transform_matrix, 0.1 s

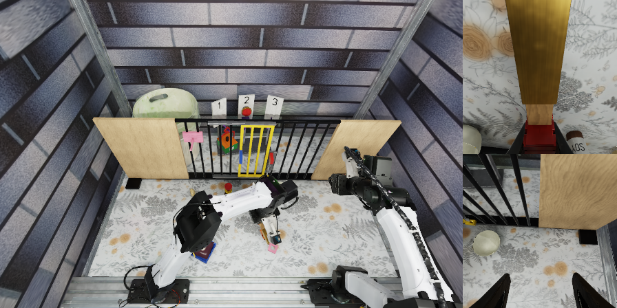R 305 -321 230, 70 1 -72, 4 -100 2, 67. L 234 -48 67, 12 6 -99, -34 94 2, 23. Camera -128 70 886, 64 -1 -77, 0 -100 1
right matrix: 0.716 0.044 0.697 0.305 0.048 -0.999 0.014 -0.321 0.696 0.023 -0.717 0.230; gripper: 0.067
left matrix: -0.934 -0.336 0.123 0.234 -0.330 0.942 0.062 -0.048 -0.136 0.017 -0.991 0.067; gripper: 0.023

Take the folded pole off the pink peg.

right gripper: 0.068
left matrix: -0.934 -0.336 0.123 0.236 -0.332 0.942 0.052 -0.050 -0.133 0.008 -0.991 0.055; gripper: 0.000
